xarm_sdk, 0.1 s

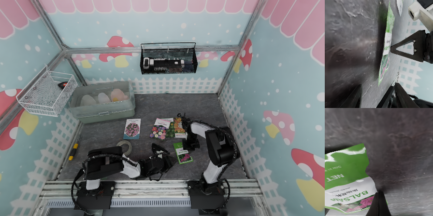R 207 -239 16, -25 -1 -97, 2 -100 0, 0. L 138 -133 30, 39 -79 -48, 21 -43 88, 48. Camera -119 -58 889, 62 -1 -78, -1 -100 0
right.set_servo_cartesian([206.7, -239.2, 16.1, 179.8, 14.5, 1.1])
right.set_gripper_position(0)
left.set_servo_cartesian([138.0, -133.0, 30.0, 118.7, -0.4, 26.1])
left.set_gripper_position(423)

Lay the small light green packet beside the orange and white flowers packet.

right.set_servo_cartesian([214.3, -237.3, 4.9, 180.4, 13.0, 1.3])
left.set_servo_cartesian([141.0, -141.0, 34.8, 117.1, -0.2, 26.1])
left.set_gripper_position(428)
